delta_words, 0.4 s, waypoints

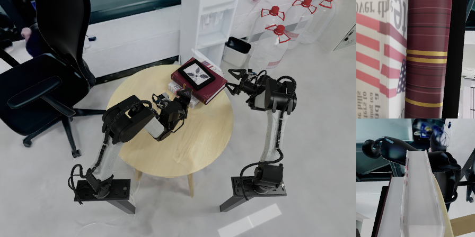R 280 875 735, -83 2 56, 0 100 -3, 94. L 62 833 576, 45 21 87, 9 -98 19, 94. Camera 899, 2 87 49, 100 -2 0

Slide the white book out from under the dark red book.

R tipaway 0 L up 4 near 1 tipaway 1 cw 1 tipleft 1
